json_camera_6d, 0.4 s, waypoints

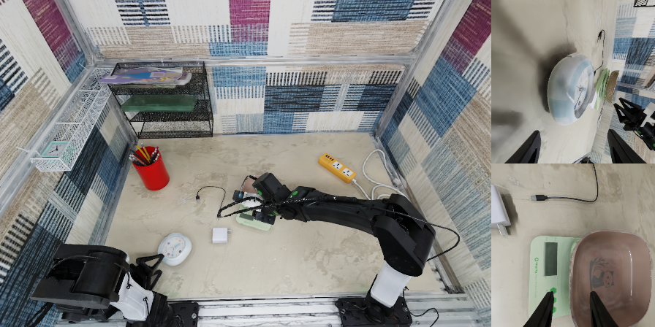R 39 147 878, -36 17 91, 27 -92 28, 36. L -270 317 801, 51 -28 82, 23 -87 -44, 66. Camera 875, -1 -64 -77
{"right": {"position": [0.039, 0.147, 0.878], "rotation": [-0.892, -0.347, -0.290, 0.267, -0.922, 0.281], "gripper": 0.036}, "left": {"position": [-0.270, 0.317, 0.801], "rotation": [-0.831, -0.408, 0.378, 0.227, -0.870, -0.438], "gripper": 0.066}}

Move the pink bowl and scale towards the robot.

{"right": {"position": [0.026, 0.158, 0.925], "rotation": [-0.891, -0.361, -0.276, 0.284, -0.916, 0.282], "gripper": 0.036}, "left": {"position": [-0.271, 0.311, 0.800], "rotation": [-0.832, -0.418, 0.365, 0.222, -0.854, -0.471], "gripper": 0.065}}
